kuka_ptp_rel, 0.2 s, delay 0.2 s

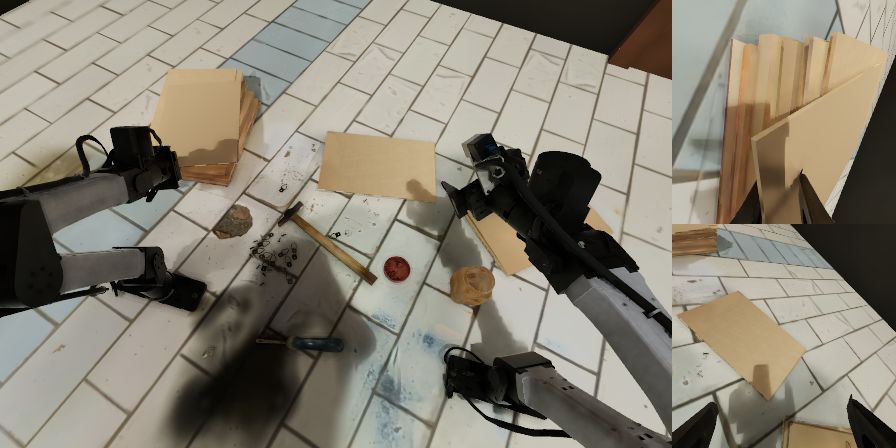R joints 25 62 49 -13 -6 -28, 323 -205 253, 77 49 -42, 64 -67 39, 92. L joints 16 64 22 -1 -4 -94, 292 476 74, 69 28 -67, 62 25 75, 23. Camera -95 -56 721, 45 11 -88, 27 -96 2

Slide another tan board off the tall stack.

R: PTP_REL {A1 2.62, A2 10.06, A3 0.77, A4 12.68, A5 -5.64, A6 -8.74}
R: GRIP(86.5)
L: PTP_REL {A1 -3.88, A2 -2.07, A3 -0.99, A4 -1.22, A5 -2.65, A6 -2.11}
L: GRIP(20.6)
